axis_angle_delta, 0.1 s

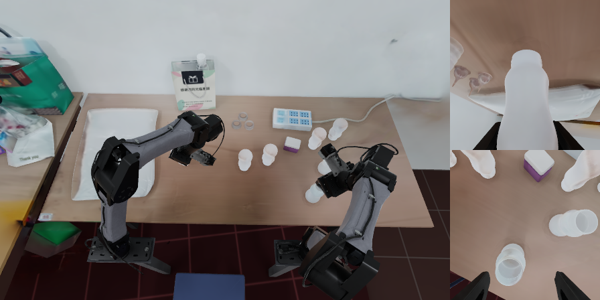R 210 -371 151, 45 17 -88, 47 -88 7, 70. L 320 138 117, 25 46 -85, -95 29 -13, 53. Camera -134 -46 914, 51 1 -86, 2 -100 -1

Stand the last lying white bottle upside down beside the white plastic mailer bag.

right position: -1.2 1.7 -1.5; rotation: 0.77 0.25 0.58 5.8; gripper: 6.9
left position: -1.0 1.9 0.5; rotation: 0.82 0.43 -0.39 11.5; gripper: 4.7
